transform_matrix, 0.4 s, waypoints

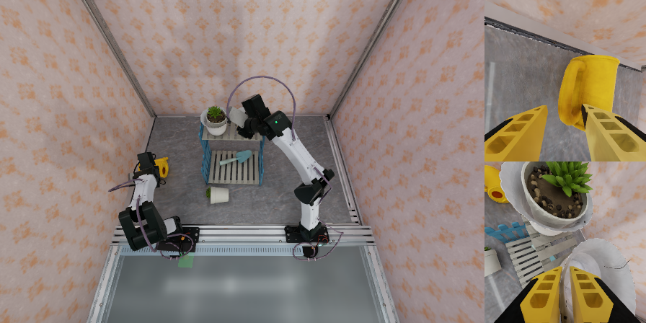R 379 5 342, 56 44 -70, 82 -42 39, 10. L 255 451 92, 33 42 -85, 90 14 42, 45. Camera -160 -4 985, 50 0 -87, 0 -100 -1
right matrix: 0.119 0.820 0.560 0.379 0.792 -0.418 0.444 0.005 0.598 0.391 -0.699 0.342; gripper: 0.010
left matrix: -0.293 0.898 0.328 0.255 0.897 0.140 0.419 0.451 0.330 0.417 -0.847 0.092; gripper: 0.045

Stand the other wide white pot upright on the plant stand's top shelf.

right matrix: 0.124 0.825 0.552 0.376 0.792 -0.418 0.446 0.000 0.598 0.382 -0.705 0.340; gripper: 0.000
left matrix: -0.295 0.889 0.349 0.260 0.906 0.145 0.397 0.449 0.303 0.433 -0.849 0.085; gripper: 0.044
